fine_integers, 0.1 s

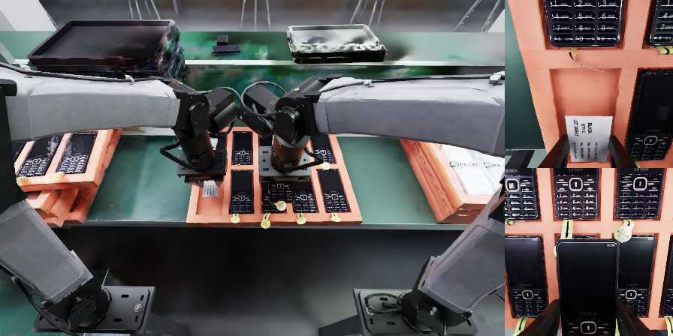R 258 -59 88, 25 0 -97, 2 -100 0, 54. L 261 107 57, 5 -4 -100, 2 -100 4, 38. Camera -64 0 537, 61 1 -79, 1 -100 0
25786,-5935,8779,31170,391,3883,5447,26109,10736,5701,30975,310,794,3750

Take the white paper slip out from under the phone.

25785,-5935,8778,31156,384,3902,4346,26066,10799,4602,31201,311,380,2196
